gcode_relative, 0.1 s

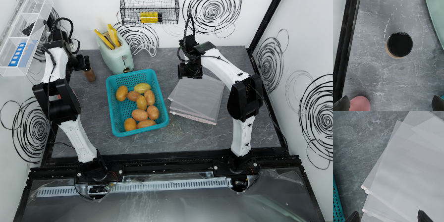R 414 -112 156, 30 11 -95, 3 -99 -10, 68. L 479 423 168, 41 9 -91, 20 -98 0, 91. Camera -198 27 901, 49 -3 -87, -5 -100 1

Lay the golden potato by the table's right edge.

T1 G91 G1 X-2.6 Y8.6 Z0.7 A0.4 B-0.1 C-0.4 S68.6
